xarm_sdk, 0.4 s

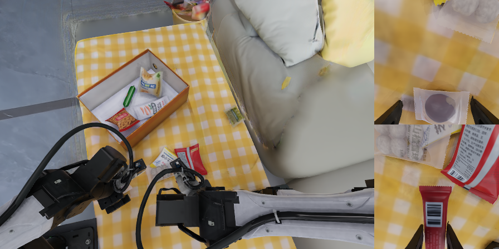R 61 -76 53, 12 3 -99, 34 -94 1, 28. L 137 129 18, 6 -19 -98, -94 -35 1, 84. Camera 90 -17 612, 32 -15 -93, -19 -98 9
right.set_servo_cartesian([60.8, -76.3, 52.5, 179.5, -7.2, 20.2])
right.set_gripper_position(258)
left.set_servo_cartesian([137.3, 129.3, 17.9, 179.6, -11.2, -69.4])
left.set_gripper_position(779)

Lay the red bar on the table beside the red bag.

right.set_servo_cartesian([64.1, -82.6, 56.8, 179.4, -7.2, 21.0])
right.set_gripper_position(220)
left.set_servo_cartesian([139.9, 125.6, 32.5, 179.8, -12.1, -69.4])
left.set_gripper_position(785)
